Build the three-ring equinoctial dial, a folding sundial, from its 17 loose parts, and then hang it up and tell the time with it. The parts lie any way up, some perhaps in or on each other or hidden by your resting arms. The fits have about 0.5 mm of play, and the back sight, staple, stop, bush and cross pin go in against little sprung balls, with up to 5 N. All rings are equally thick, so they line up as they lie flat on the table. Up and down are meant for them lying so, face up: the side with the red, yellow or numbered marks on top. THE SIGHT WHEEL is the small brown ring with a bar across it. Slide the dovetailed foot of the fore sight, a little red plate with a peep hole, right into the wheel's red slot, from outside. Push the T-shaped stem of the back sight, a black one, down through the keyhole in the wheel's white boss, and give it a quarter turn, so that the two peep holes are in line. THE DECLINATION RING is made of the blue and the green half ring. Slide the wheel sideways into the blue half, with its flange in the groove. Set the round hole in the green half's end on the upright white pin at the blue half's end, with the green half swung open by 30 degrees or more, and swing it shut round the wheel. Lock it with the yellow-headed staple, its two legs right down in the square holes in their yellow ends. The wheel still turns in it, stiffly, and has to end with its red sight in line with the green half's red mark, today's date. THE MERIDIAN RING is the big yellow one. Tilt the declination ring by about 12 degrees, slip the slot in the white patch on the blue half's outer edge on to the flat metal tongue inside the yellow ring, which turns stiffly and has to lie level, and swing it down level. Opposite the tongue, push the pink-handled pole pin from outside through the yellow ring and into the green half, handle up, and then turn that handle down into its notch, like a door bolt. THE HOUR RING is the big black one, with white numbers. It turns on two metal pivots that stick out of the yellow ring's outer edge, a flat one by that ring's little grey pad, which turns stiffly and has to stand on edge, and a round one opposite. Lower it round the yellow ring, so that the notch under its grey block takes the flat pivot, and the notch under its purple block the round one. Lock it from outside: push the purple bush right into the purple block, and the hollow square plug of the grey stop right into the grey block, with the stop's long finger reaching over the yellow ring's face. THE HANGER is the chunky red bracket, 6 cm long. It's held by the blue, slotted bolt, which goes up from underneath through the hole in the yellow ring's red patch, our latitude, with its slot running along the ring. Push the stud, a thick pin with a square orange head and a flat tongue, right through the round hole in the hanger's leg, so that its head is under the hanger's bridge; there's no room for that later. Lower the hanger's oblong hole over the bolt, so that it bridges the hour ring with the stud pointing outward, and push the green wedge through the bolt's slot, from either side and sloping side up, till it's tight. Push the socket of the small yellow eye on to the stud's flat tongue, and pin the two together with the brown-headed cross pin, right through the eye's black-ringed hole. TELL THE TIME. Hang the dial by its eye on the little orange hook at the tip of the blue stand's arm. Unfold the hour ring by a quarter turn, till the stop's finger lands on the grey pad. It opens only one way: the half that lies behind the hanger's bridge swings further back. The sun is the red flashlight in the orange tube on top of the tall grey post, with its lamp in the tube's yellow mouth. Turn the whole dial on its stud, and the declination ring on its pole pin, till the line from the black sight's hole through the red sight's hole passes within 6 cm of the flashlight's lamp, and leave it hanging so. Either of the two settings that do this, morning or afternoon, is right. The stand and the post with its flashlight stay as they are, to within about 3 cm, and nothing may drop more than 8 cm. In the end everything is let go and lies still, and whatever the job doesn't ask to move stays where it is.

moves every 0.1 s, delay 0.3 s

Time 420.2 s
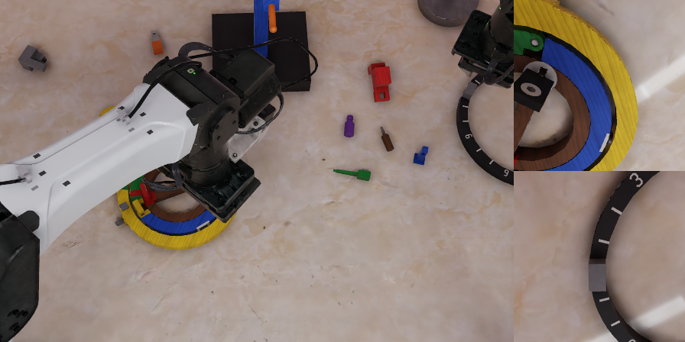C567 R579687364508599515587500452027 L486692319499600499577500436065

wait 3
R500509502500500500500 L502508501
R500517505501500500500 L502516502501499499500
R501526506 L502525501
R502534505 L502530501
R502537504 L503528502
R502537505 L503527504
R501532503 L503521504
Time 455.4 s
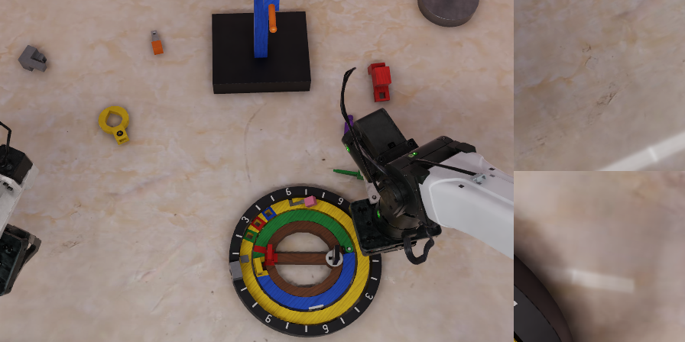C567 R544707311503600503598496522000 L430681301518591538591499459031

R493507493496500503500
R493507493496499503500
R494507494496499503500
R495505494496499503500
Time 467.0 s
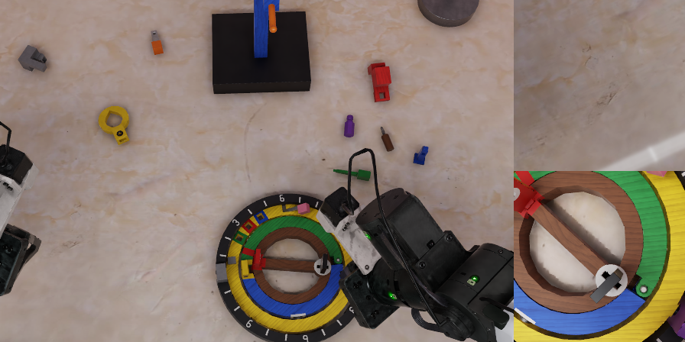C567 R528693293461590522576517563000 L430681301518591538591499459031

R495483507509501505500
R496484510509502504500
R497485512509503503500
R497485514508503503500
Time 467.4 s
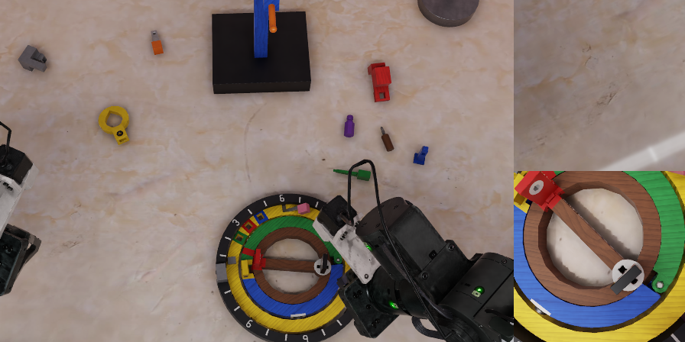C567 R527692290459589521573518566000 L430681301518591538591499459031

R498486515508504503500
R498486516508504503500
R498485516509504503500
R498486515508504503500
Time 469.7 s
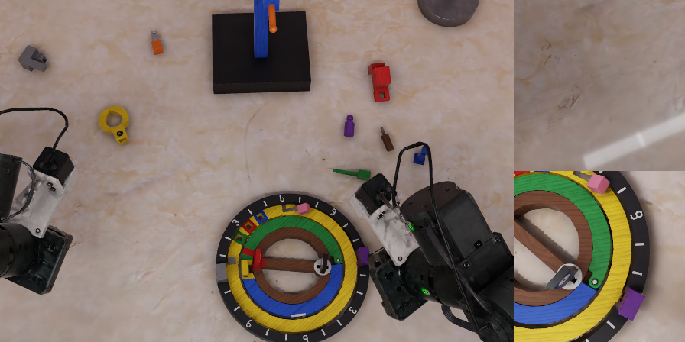C567 R538686297464587534581511558000 L441686300515595528592497461000

R528497496498498495500 L525504511498487501500
R526497497498498495500 L526505510498488502500
R528496498498499496500 L530507508496488502500
R536495502498503496500 L538510508494489503500
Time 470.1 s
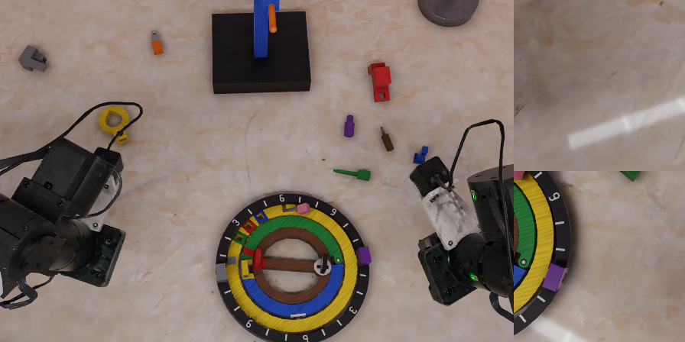C567 R553683301473589538587506549000 L454691300510598519595497469000

R530496501498501496500 L541512507493489503500
R520498498497498497500 L540511506493488503500
R513500497497497498500 L540511505493489503500
R506500495498497500500 L539513504492490503500
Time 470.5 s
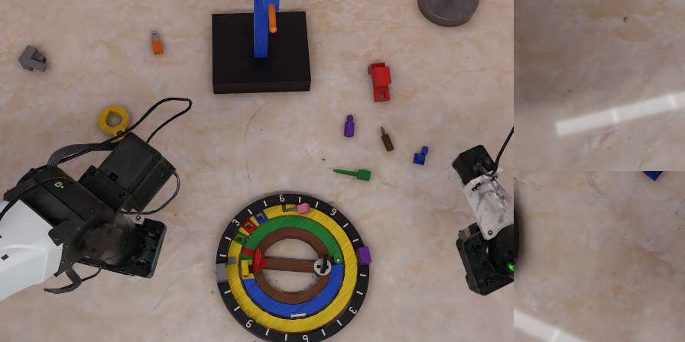C567 R565681303480590540591501542000 L464694301505599512597497476000

R501501494498497501500 L536515503492491502500
R496502494498496501500 L529514500493492502500
R495501494498496501500 L518517497494494502500
R495501495498496501500 L510517495496496502500
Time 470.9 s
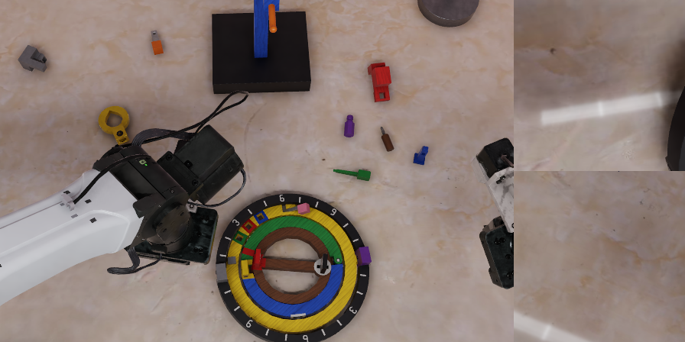C567 R571680304484591539592499540000 L478699304503600506599498484000

R496501495498497501500 L505516496497497502500
R497501495499498502500 L504515496498498502500
R497501497 L502514496
R498501498 L500515495498499502500
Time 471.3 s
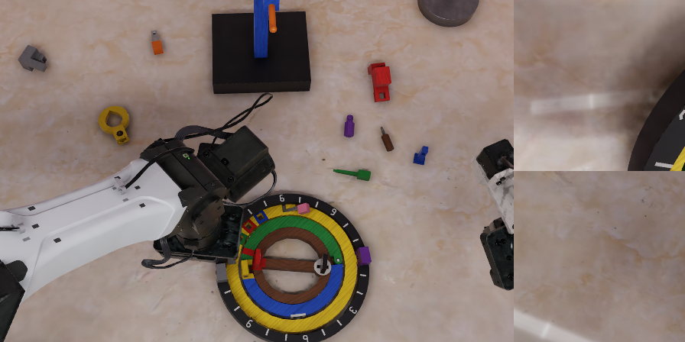C567 R571680304484591539591499541000 L484703305502600502599499489000

R499501498 L498513494498500502500
L499513492497500503500
L500513491497500503500
R500502499 L501512492497500503500
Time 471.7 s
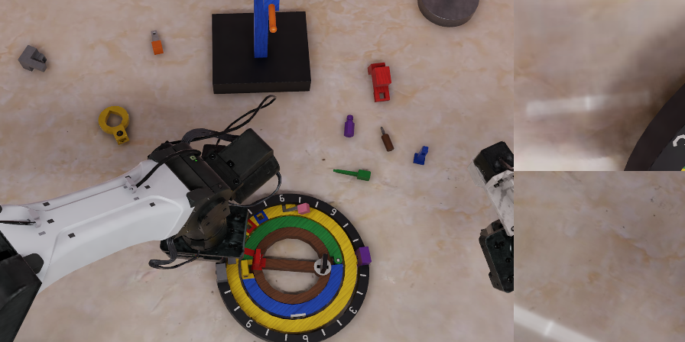C567 R570680303482591538590500543000 L486706305502600502600498491000

R500503499 L502509492497500503500
R500503499 L503507493497500503500
R501503499 L503506493498500502500
R501502500 L503504494
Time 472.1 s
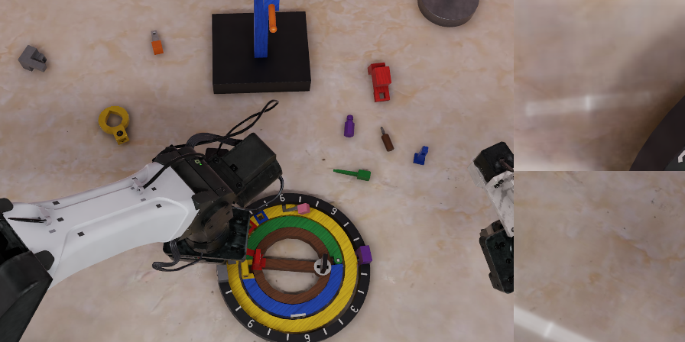C567 R569680303481590538590500543000 L486708305502600501600498491000

L502503495
L502503496
L502503496
L502503496
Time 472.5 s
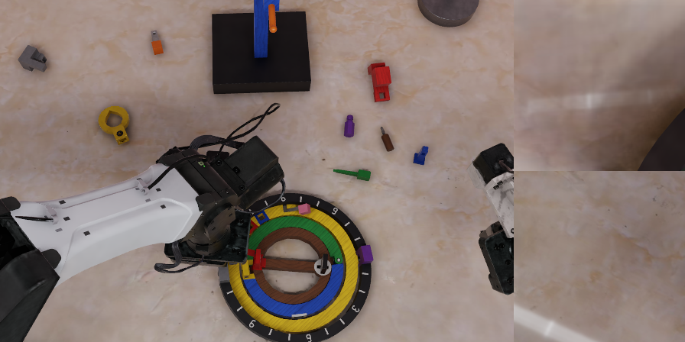C567 R569680302481591538590501543000 L486709304501600501600499491000

L501502497
hold
hold
hold
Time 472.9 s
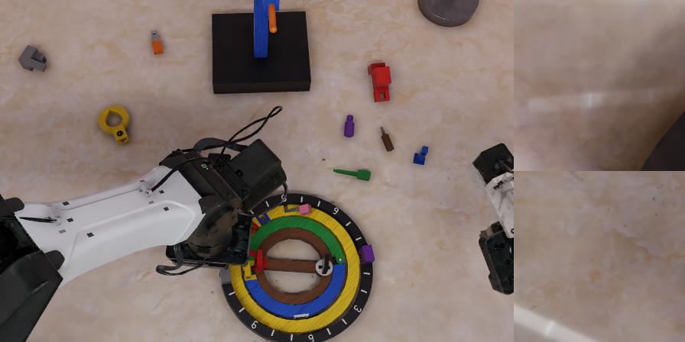C567 R570680302481591538590501543000 L486710304500600500600500491000

hold
R489500498500498503500 L499489498499501501500
R477500495500496507500 L498478498
R464499492500494512500 L498472499
R456497490500493515500 L498470501
R460496491500494515500 L496472500
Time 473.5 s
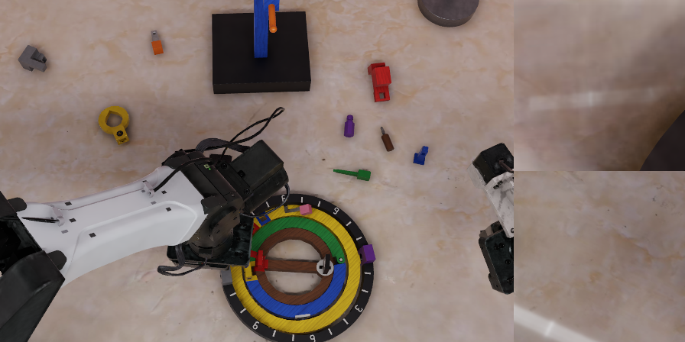C567 R569681302480591537590501544000 L487709303499600500600501491000

R459496491500494515500 L495477500
R457496491500494516500 L494482499
R457496491500494516500 L495486499
R461495492500495515500 L495487500
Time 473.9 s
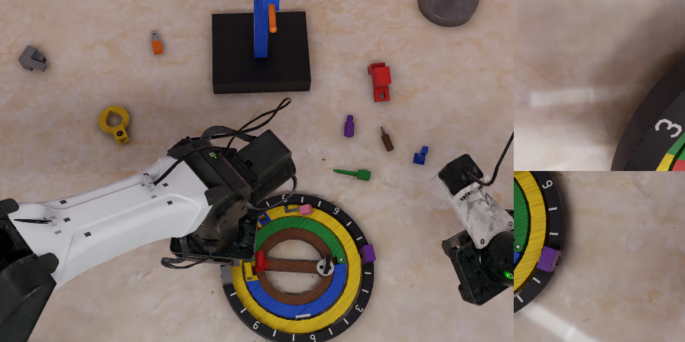C567 R558681300468588535585510552000 L488704303498600498600501490000

R467494494501496513500 L496487501
R471494495501496511500 L497487502502499498500
R476494497501497509500 L497489502
R480494498501498508500 L497493501
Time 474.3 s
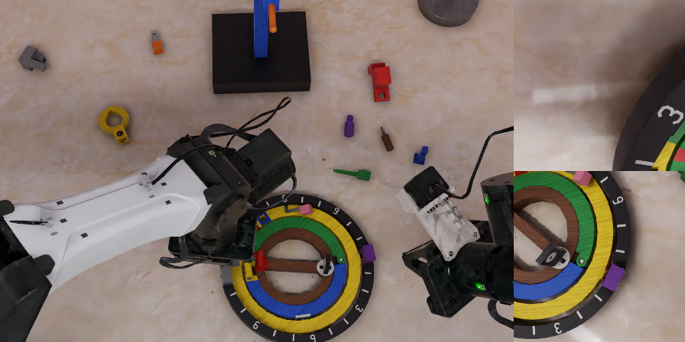C567 R545682296453583530577523559000 L487703303498600497600502490000

R485495499501499506500 L498498500
R487496498500499505500 L498501500
R488496498500498505500 L499502501
R488497497500498505500 L499502501
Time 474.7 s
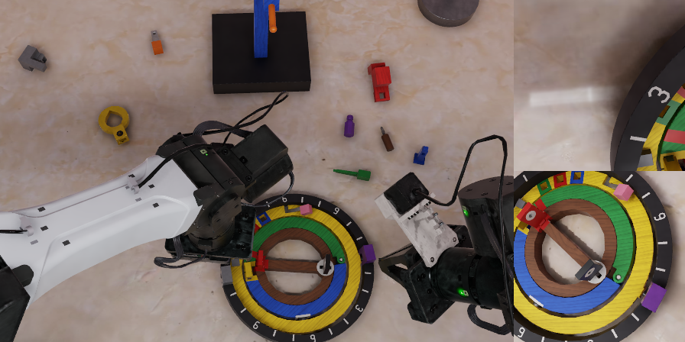C567 R538682294446579528573528562000 L487700303500600499600500490000

R488498497500498504500 L499502501
R488498496500497504500 L499501501
R490497498500498504500 L499502501
R493497500500499503500 L499502501
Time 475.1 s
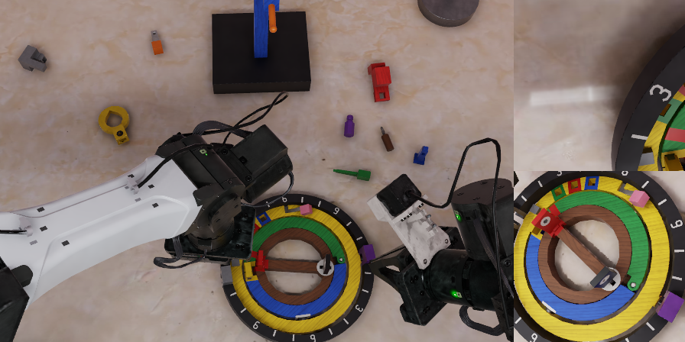C567 R535682293443577527571531563000 L487700303500600499600500490000

R495498500
R496498500
R496497499
R496497499
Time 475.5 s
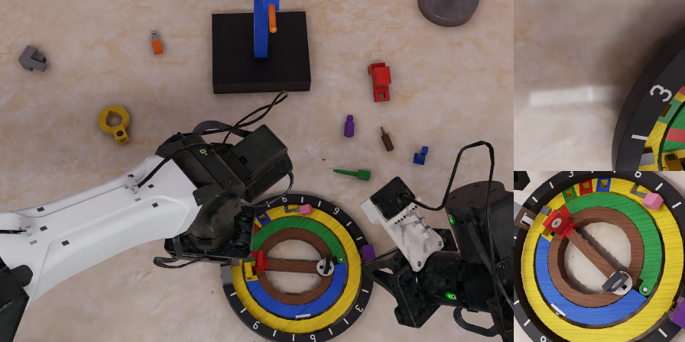C567 R534682293441576526569532564000 L487700303500600499600500490000

R497498500
R499498500
hold
hold
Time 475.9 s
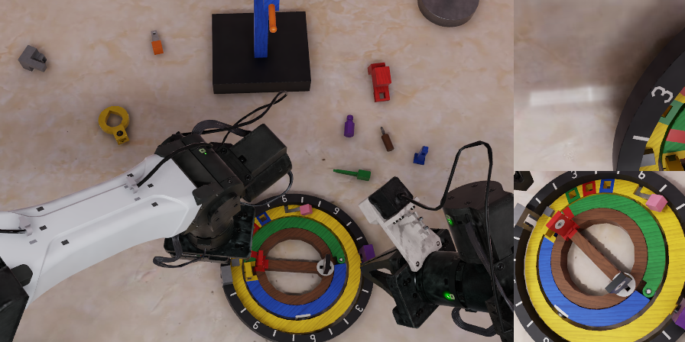C567 R533682293440576525569533565000 L487700303500600499600500491000

hold
R512501502501502496500 L504497490500502501500
R523502504501503491500 L509492479500504501500
R536502507501506487500 L516488469500507501500
R544500511501507484500 L521484461500508501500
R542497511502506484500 L519482464501507500500
R543497510502506483500 L520485465501507499500
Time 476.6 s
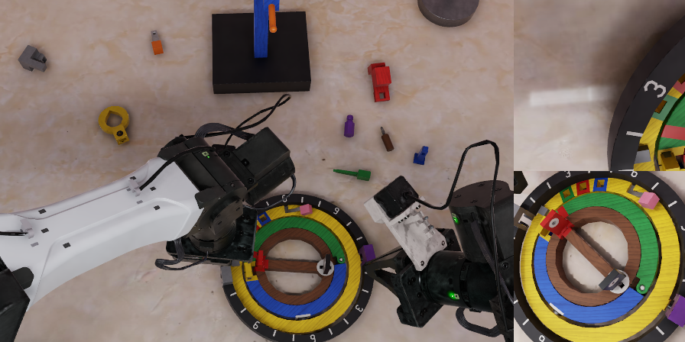C567 R536682293442577526571532563000 L489699301500600499599500489000

R545499509501506482500 L522488466502507498500
R545499509501506483500 L523491467502507498500
R545498509501506483500 L524498467502507497500
R544499509500506483500 L524504468502506497500
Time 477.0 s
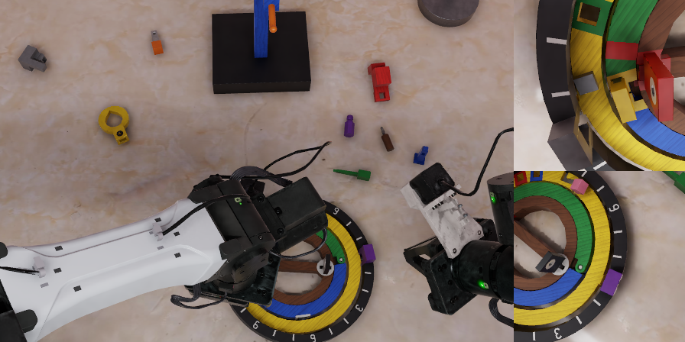C567 R548681297455583533580522555000 L495698289498600498598502478000

R540498508499505485500 L523507472502505497500
R534498506499504487500 L517517476501504499500
R528497504499503489500 L511524482500503501500
R520498502499502491500 L505524488
